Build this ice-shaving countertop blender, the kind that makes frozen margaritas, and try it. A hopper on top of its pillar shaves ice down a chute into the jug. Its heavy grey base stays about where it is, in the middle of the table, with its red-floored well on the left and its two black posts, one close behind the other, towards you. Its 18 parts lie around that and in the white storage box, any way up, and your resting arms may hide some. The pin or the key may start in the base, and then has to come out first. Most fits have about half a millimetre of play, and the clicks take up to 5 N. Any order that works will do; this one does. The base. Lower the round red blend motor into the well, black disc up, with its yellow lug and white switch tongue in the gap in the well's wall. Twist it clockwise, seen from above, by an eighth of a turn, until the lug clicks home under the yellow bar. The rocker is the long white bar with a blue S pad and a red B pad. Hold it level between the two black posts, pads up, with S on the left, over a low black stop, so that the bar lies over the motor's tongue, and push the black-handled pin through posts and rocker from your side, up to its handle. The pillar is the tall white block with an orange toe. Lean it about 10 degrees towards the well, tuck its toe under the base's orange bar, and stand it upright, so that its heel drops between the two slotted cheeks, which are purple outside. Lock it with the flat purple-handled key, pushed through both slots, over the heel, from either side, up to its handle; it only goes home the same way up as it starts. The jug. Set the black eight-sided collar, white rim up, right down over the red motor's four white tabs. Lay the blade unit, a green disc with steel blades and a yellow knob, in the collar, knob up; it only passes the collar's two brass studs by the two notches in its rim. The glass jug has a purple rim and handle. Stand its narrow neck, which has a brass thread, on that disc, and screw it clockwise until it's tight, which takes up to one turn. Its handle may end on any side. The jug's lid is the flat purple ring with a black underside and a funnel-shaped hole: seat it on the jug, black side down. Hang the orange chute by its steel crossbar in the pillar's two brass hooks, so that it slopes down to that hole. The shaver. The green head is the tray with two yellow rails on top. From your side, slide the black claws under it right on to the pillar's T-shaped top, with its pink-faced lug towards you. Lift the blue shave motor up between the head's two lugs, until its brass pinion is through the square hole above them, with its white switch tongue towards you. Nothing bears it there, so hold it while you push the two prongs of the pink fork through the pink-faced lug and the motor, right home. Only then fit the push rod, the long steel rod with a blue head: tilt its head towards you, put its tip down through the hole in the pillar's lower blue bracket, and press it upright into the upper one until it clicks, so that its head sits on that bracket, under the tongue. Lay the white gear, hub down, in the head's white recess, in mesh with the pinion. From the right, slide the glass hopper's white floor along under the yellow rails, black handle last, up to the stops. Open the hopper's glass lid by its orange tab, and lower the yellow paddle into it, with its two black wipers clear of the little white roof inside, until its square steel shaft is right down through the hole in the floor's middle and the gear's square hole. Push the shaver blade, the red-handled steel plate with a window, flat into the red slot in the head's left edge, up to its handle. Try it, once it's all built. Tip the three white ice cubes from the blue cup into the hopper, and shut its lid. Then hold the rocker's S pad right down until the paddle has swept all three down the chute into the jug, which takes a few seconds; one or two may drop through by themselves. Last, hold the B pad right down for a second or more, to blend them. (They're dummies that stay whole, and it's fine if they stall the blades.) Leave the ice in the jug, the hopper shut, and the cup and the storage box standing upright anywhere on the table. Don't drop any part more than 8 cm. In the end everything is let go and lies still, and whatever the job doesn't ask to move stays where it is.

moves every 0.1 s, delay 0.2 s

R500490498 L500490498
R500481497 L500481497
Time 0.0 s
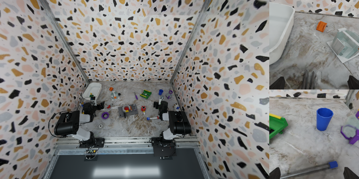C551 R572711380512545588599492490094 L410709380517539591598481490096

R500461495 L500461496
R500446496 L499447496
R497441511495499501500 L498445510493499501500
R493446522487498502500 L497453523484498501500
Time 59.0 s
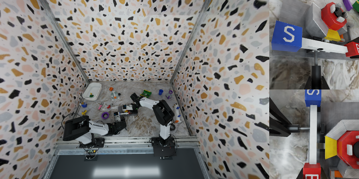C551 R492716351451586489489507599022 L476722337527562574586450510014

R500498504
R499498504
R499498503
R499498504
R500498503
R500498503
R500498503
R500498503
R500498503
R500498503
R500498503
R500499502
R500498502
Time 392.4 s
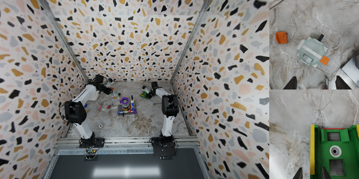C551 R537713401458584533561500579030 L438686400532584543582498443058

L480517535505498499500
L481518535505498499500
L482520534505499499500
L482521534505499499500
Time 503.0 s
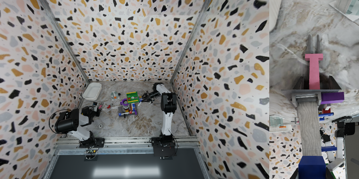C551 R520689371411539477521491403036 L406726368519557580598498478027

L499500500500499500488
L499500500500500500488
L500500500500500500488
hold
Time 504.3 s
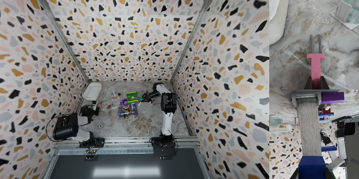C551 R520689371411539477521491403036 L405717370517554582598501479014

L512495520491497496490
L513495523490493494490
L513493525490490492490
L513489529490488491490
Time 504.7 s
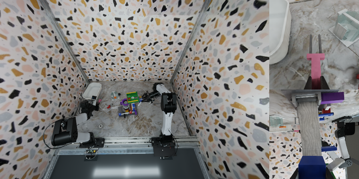C551 R520689371411539477521491403036 L408708377517555582598500480014

L519489526488485491490
L525492521486483491490
L525496513486484492490
L526500504484483494490
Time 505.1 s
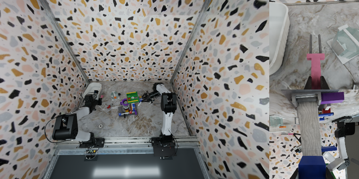C551 R520689371411539477521491403036 L414702388514559579599492488014

L528501498483482496490
L531500496484482498490
L531497491486482500490
L527497485487481503490
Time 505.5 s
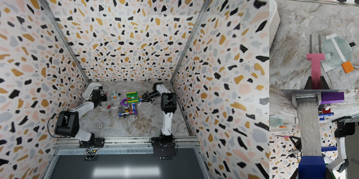C551 R520689371411539477521491403036 L427698392510567573599485501014

L527495482487481504490
L514498485490484504490
L517491480493483508490
L524485473495482512490
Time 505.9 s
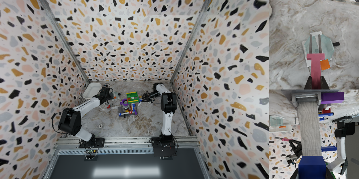C551 R520689371411539477521491403036 L440694390502574568598485514014

L532469471500484517490
L529460470505485521490
L512453472508488523490
L503449474510491524490
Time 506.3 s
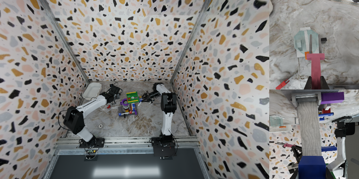C551 R520689371411539477521491403036 L455686384490574567597492523014

L507449475511496520490
L516449476512500515490
L522462478510502511490
L523472480508502508490
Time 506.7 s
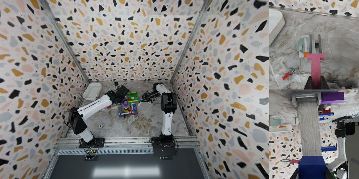C551 R520689371411539477521491403036 L464668377479563575597502525014

L523480482507502506490
L513488488505501505490
L514488487505501504490
L518486485505502503490
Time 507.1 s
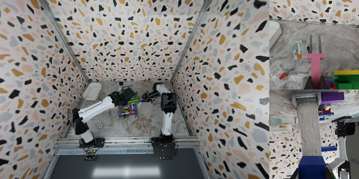C551 R520689371411539477521491403036 L476659371483555582598502519014

L527482481507503501490
L520487484505502502490
L517489484505502502490
L518488483505502501490
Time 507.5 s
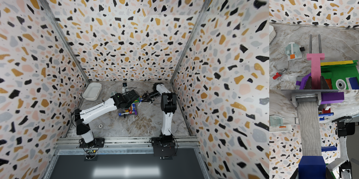C551 R520689371411539477521491403036 L485654367490552585599498514014

L524485479506503500490
L519488482505502501490
L518491481505502500490
L518492479505501499490
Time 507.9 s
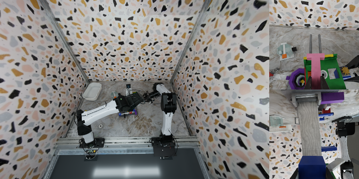C551 R520689371411539477521491403036 L493650361497549587599493508014

L523490475506502497490
L518492480505501498490
L517497480503500495490
L519501479502499492490
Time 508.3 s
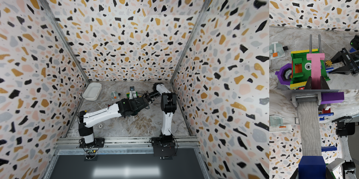C551 R520689371411539477521491403036 L502647354504546589599487502014

L522502476502499490490
L526508472500499486490
L526512472498498482490
L518509482499497486490
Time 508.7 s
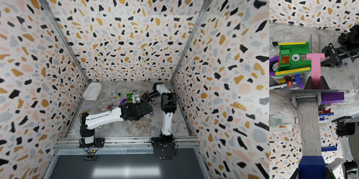C551 R520689371411539477521491403036 L510647346512545589597476499014

L518513481496497484490
L520519479494497482490
L523525472490498480490
L525531468488499480490
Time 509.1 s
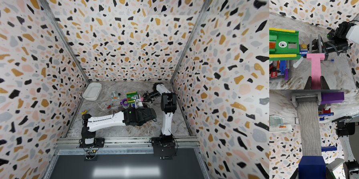C551 R520689371411539477521491403036 L517649340519544588591459501014

L523534467485499481490
L521536466483499482490
L514528475487499488490
L509535480488500497490
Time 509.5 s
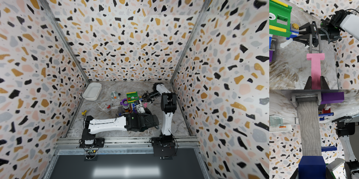C551 R520689371411539477521491403036 L524655330529549582580440508014

L505543484488501505490
L501540487490502508490
L494539496494502516490
L486535505498502523490
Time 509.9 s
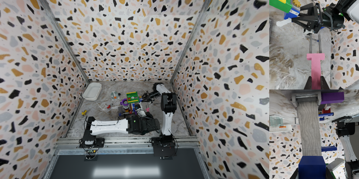C551 R520689371411539477521491403036 L528663325534556575574434515014

L480532513501502529490
L477528518502502532490
L472523523504500533490
L468519525505499534490
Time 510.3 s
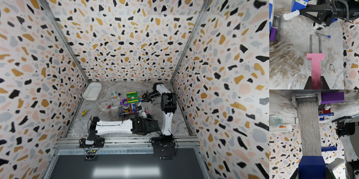C551 R520689371411539477521491403036 L528672325526563573584447516014

L473514517504500527490
L472510517506498526490
L472507517507497524490
L473505519508496524490
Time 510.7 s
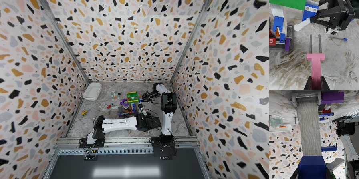C551 R520689371411539477521491403036 L523677331511567574593467516014

L476504516506497520490
L477502514506497519490
L478500512506497518490
L479499512507497518490
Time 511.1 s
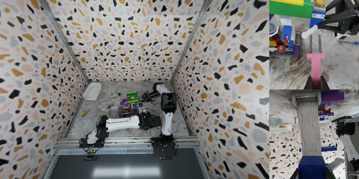C551 R520689371411539477521491403036 L520679335500565576596478518014

L478501512507497518490
L478501512507497518490
L480497510509497518490
L482492508511498517490
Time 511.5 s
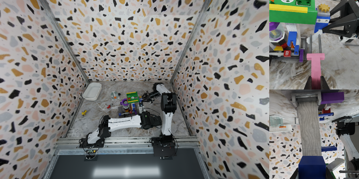C551 R520689371411539477521491403036 L517680337493563578597487519014

L483493506510498515490
L484494504508499513490
L488495502506500511490
L489496502505500510490
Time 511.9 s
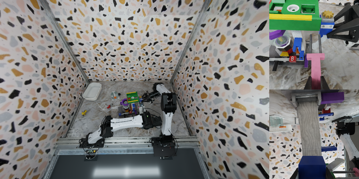C551 R520689371411539477521491403036 L515679339487557581598493521014

L490496502504500509490
L491497501504500509490
L492497501504500509490
L491498501504500509490
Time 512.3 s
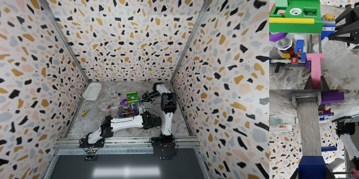C551 R520689371411539477521491403036 L514679339486556582598494521014

L491499501503500509490
L490498501503500509490
L491499501503501509490
L491499501503501509490
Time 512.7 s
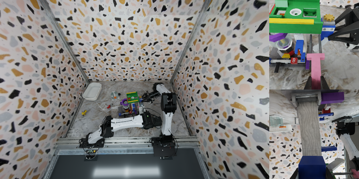C551 R520689371411539477521491403036 L515679339485556582597494522014

L491499501503501509490
L491499501503500509490
L491498501503500509490
L491498501503501509490
L491499501503501509490
L491499501503501509490
L491499501503500509490
L491499501503500508490
L491499501503501509490
L491499501503501509490
L491499501503501509490
L491499501503500508490
L491499501503501508490
L491499501503501509490
L491499501503501509490
L491497500504500508490
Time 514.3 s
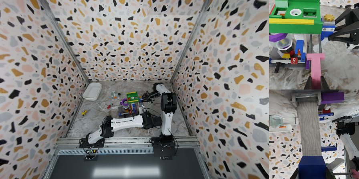C551 R520689371411539477521491403036 L515679339485556582597494522014

L491497501504500508490
L491497501503501508490
L491497501503501509490
L491498501503501509490
L491497500503501509490
L491497501503501508490
L491498501503501509490
L491498501503501508490
L491497500503501509490
L491498500503501509490
L491497501503501509490
L490497501503501509490
L490497501503501509490
L491497500503501509490
L491497500503501509490
L491497500503501509490
L490497501503501509490
L490497501503500509490
L491498501503500508490
L492498501503500507490
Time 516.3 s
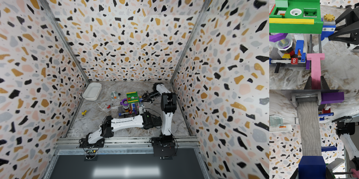C551 R520689371411539477521491403036 L514679339485555582597495522014

L493499501503501507490
L493499501502501507490
L493499500502501507490
L494499500502500506490
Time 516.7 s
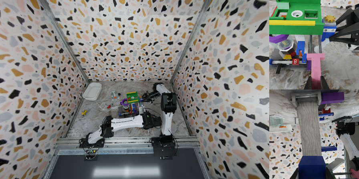C551 R520689371411539477521491403036 L514678340484555582598496522014

L494499500502500506490
L493499501502500506490
L494499501502500506490
L494499500502501506490
L494499500502501506490
R496501498 L494500500502501506490
R493501496501501500490 L494499501502500506490
R493501495 L494499501502500506490
R491497497 L494499501502500506490
R490493500503501501490 L494499500502501506490
R490493500503501501490 L494500500502501506490
R490494499 L494500500502500506490
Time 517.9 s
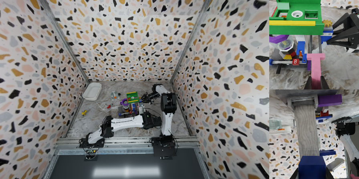C551 R518691370411540477521489403036 L514678340484555582598496522014

R489494499 L493499501502500506490
R492494500 L494499500502500506490
R494493501 L494499500502501506490
R497493502 L494499500502501506490
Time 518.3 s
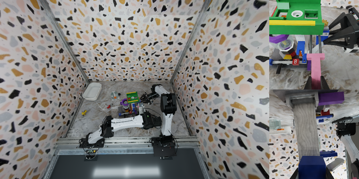C551 R516691369411540477520489403036 L514678340484555582598496522014

R497493501 L494499501502500506490
R497493501 L493499501502500506490
R497493501 L494499500502500506490
R497493501 L494499500502501506490
